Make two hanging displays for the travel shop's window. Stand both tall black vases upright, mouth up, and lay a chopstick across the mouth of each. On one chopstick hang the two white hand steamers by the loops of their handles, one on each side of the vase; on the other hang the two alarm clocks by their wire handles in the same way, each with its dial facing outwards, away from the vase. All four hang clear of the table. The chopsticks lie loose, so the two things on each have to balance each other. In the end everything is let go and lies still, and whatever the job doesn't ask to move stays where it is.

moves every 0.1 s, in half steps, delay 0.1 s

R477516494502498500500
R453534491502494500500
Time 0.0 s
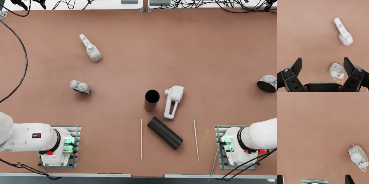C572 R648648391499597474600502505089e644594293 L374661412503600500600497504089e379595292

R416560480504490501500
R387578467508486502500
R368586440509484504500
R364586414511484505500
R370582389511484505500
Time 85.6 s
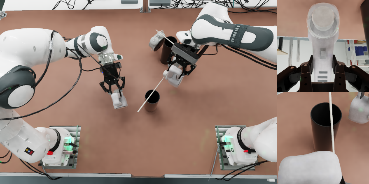C572 R544699340462580453421498561067e630592283 L472713312527548417596496529041e404600295

R450556536469512509490 L542494383475426494490
R462540514483508502490 L543494379475426492490
R481522512492506498490 L547498382480432489490
R495510513497506497490 L548502386482436488490
R503508521497508495490 L541506430489454493490
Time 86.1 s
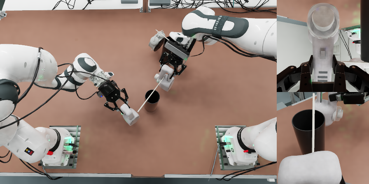C572 R535706342455569443423502563067e622598295 L486711293568527432571498570041e398595284

R509512525497508495490 L534508471496472499490
R510512525497508495490 L516506500501486504490
R513514524497508495490 L508504510503494505490
R511514523497508495490 L501504504
R509514521497508495490 L500504500
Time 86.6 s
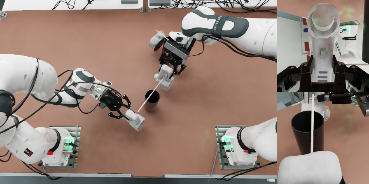C572 R535706342454569443423502564067e622598295 L492711287579522442560498580041e398593280

R505512515497506495490 L499504498
R500510508 L497506497
R495506503 L497504495
R496504501 L497502493
R496500499 L497498493
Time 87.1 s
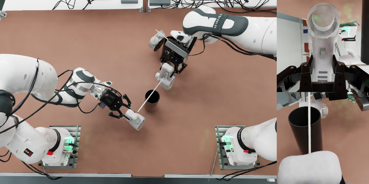C572 R536707345454568444425504566067e622598297 L492712288578524443559498580041e398593280

L497496495
L497496495
L497498497
R504500499
R504500499
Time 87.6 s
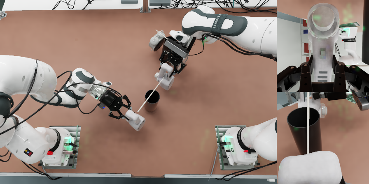C572 R535707345454568443425504566067e621599297 L491712287578524443559499581041e397593279

R504502499
R504502499
R504502499
R504502499
R504502499
R504502499
R504500499
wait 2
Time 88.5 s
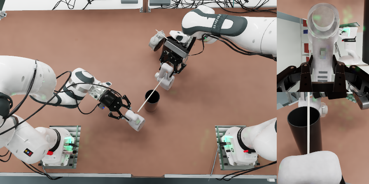C572 R535707345454569444425504566067e621599297 L491712287578524443559499581041e397593278

hold
R501498496502502500490 L503502505498502500490
R497496493502506500490 L504504509496504499490
R496496489 L507504512
R494494482 L509506512
R491494477 L509508512496504499490
R489492477 L509510512496506499490
R487494478 L509512514496506499490
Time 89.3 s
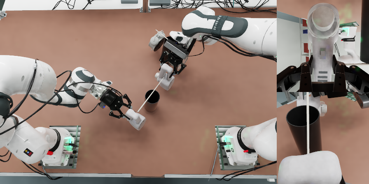C572 R535708344454570445426504567067e622598296 L492711288579524443559499581041e397593279

R486494480 L509512514496506499490
R484494480 L509512514496506499490
R483492477 L507512514496506501490
R479492475 L508512516496506501490
R476492470 L510512519496506501490
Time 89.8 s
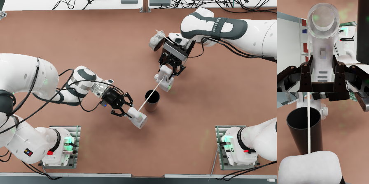C572 R534708342455570445426504567067e622598295 L494711290579524443559499581041e398593280

R471492464 L513512524498506500490
R468492462 L514514528498506500490
R467490459499504504490 L515516530498506501490
R467490459499504504490 L515518532498506501490
R468492462499504506490 L513522532498506501490
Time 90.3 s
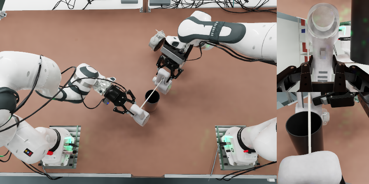C572 R531708337456571445425505566067e621597293 L498710294579523444558499581041e400594282

R469496464497506505490 L510526529498508501490
R474504471497506505490 L506536526498508501490
R477512476497506503490 L501542523498508501490
R482510481499506504490 L496540518498508501490
R483512486497504505490 L491542512500508502490
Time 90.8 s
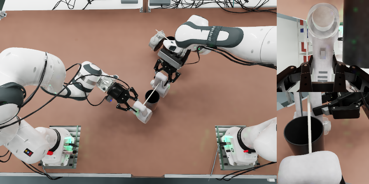C572 R528710333456571445425505566067e621597292 L501711298580523444558499582041e402596286

R484512490497504505490 L490540508500508502490
R483514494497504505490 L488540507502508500490
R482516496499504506490 L486538505502508500490
R481518495499504506490 L486538505502510499490
R479522495496502507490 L486540507502510499490
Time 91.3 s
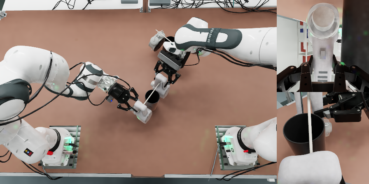C572 R528712332456571446426505567067e621597292 L501715299579523444557501582041e404598289

R479520493496502507490 L486538507502510499490
R479516495498502508490 L486534507502508499490
R478512497498500508490 L486528505502508499490
R481506495498500508490 L487524503504508499490
R481504495498500508490 L487520503504510499490
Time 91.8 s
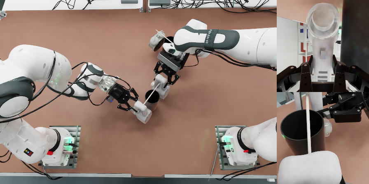C572 R528714332456571446427506568067e620597293 L501717299579523444557502582041e406599291

R481504495498500508490 L487520503504510499490
R484504496498500508490 L491518504502508499490
R490506500 L493514503
R495504503 L498508500
R499502506
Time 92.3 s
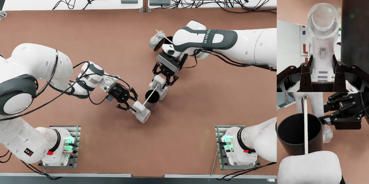C572 R526715331453569445426504568067e619598293 L500720300577524442560500580041e407600293

R501498506 L501494496
R499496504 L499494498
R500496502 L499494498
R498496501 L499494498
R498496500 L499496498
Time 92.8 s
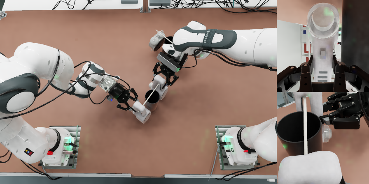C572 R526715331453569445427504568067e619598294 L500720300577523441561500579041e407601294

R498496500 L498496500
L498496500
L498496500
L498496500
L498496500
L498496500
L498496500
L498496500
L499496498
L499496498
L499496498
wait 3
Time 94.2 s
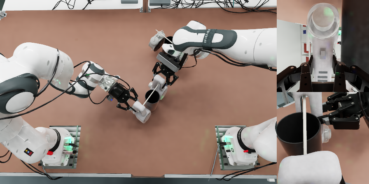C572 R526715331453569445426503568067e619598294 L500720300577523441561500579041e407601294

hold
hold
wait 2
R500502502 L501504502
R500506500 L501504502
R500506500500500500516 L501504502500500500517
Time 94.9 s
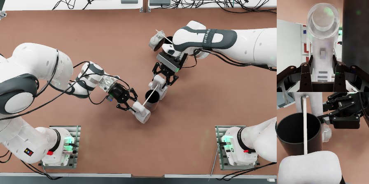C572 R526715331453569445426504568067e619598294 L499720299577523441561500579041e407601293

R500506500500500500516 L501504502500500500517
R500506500500500500516 L501504502500500500517
R501506502500500500513 L501506502500498500511
R502508500 L501512504
R504510501 L501514504
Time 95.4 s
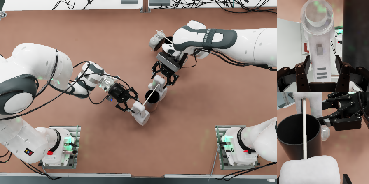C572 R525714331453569445426503568083e619598294 L500719299577522440561499579058e406600293

R504510501 L501514504
R504510501 L501514502
R504510501 L501512502
R502508500 L501512502
R502506500 L503510503
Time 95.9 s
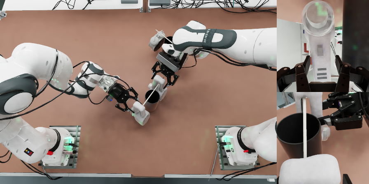C572 R525715331453569445426504568083e619598294 L499719299577523441561500579058e406601293

L503508503
L506506501
L506504501
L505502503
L507500504
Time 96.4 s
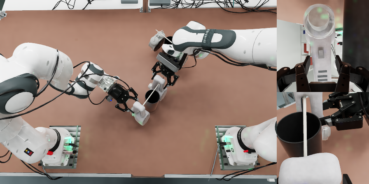C572 R526715331453569444426504568083e618598294 L499720299577523441561501579058e407601294

L507498504
L505498503
L504498501
hold
hold
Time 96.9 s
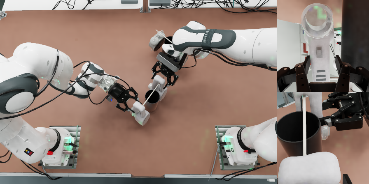C572 R526715332453569445426504568083e618598294 L499720300578523441560500580058e407601294

hold
R507490506 L490498506
R513482513 L480494514
R522468522 L466490523
R528456529 L453484532
R535440533 L435478538
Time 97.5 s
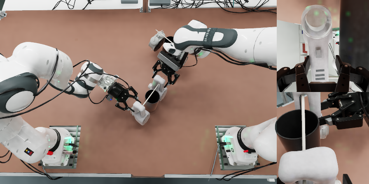C572 R527715334452569446427503569083e619598294 L499720302579523443559500581058e406601294

R545432537 L423472539
R553422545 L409466546500506500500
R559416553499496496500 L400460550500508502500
R556420548499496494506 L405458545500508502531
R551428543497498493506 L413458539500506502531
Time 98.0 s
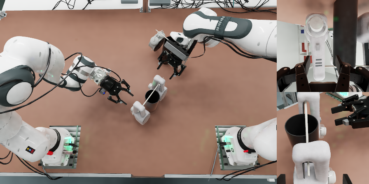C572 R533703343450568446427500568083e623596293 L487719312579522443558499581059e402601297

R535452525498498491505 L438464518499506504529
R522472509496498491500 L459470501497508505515
R513486497496498489500 L472476487497508505500
R510492492496498489500 L477478482497508505500
R510492494496498489500 L477480482497508505500
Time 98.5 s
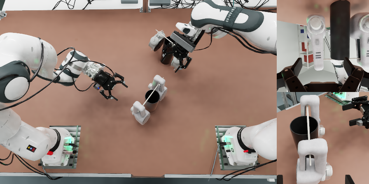C572 R538697348449568447427499568089e626596293 L480716318580522444558497582088e399600297

R510492494496498489500 L477480482497508505500
R505492495496498491500 L480482487499506506500
R503494497 L485486492
L489490495
L493496494
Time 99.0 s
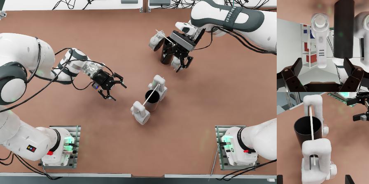C572 R539696347453569445427504568089e626596293 L478714317577523441561500580088e398599295

L497502495
L499504496
L500506500
L501504502
L503504503
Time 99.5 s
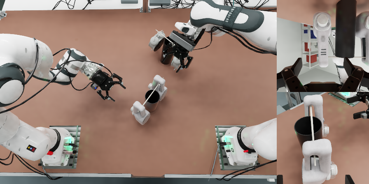C572 R539696347453569445426504568089e626596293 L477713315577523441561500580088e397598294

L503504503
L503504503
L503504503
L503504503
L503504503
L503504503
L503504503
L503504503
L503504503
L503504503
L503504503
L503504503
L503502503
L503502503
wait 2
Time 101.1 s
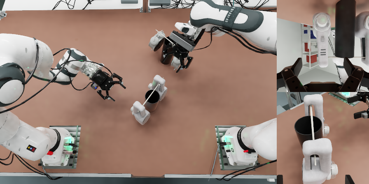C572 R539696347454569445426505568089e626596293 L478713316577523441561500580088e397598294

hold
hold
hold
hold
hold
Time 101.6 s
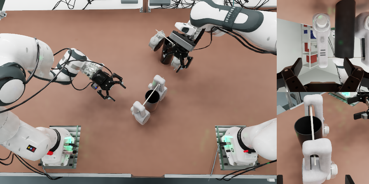C572 R539696347454569445426504568089e626596293 L478714316577523441561500580088e397599295

done
